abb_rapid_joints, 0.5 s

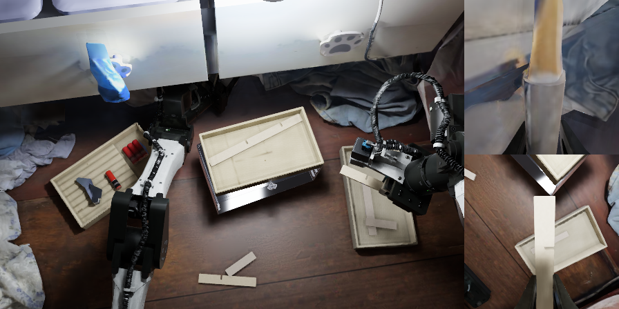R joints -12 93 90 -83 -14 -67, 303 -275 205, 13 21 -97, 83 -56 -1, 17. L joints -17 165 128 24 33 2, 657 -45 49, 62 -76 -19, -76 -64 9, 31. Camera 143 26 967, 32 -5 -95, -14 -99 0
T_ROB_R: MoveAbsJ [-12.2,93.1,90.4,-82.6,-13.6,-67.3], vmax, fine, tool0;
T_ROB_R: g_MoveTo 17.4;
T_ROB_L: MoveAbsJ [-17.0,164.9,127.5,24.1,33.2,1.8], vmax, fine, tool0;
T_ROB_L: g_MoveTo 31.1;

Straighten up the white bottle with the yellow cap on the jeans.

T_ROB_R: g_MoveTo 11.0;
T_ROB_L: MoveAbsJ [-17.0,164.9,127.4,24.7,33.4,2.0], vmax, fine, tool0;
T_ROB_L: g_MoveTo 25.7;
